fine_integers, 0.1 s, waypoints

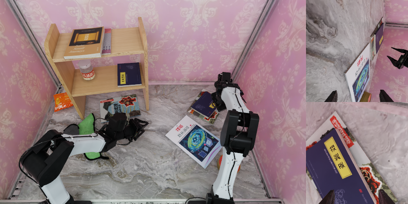R 494 -425 96, 35 -25 -90, -91 -32 -27, 51. L 353 -13 92, 50 -72 -48, 28 -38 88, 53. Camera -121 -53 877, 63 0 -78, 0 -100 0
49444,-42547,9610,-24422,18288,-6858,5057,35275,-1265,9159,19868,6382,3669,5277

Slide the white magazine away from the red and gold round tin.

46649,-40751,10232,-25939,16110,-6976,6260,35308,-1292,9155,19857,6407,3694,5318
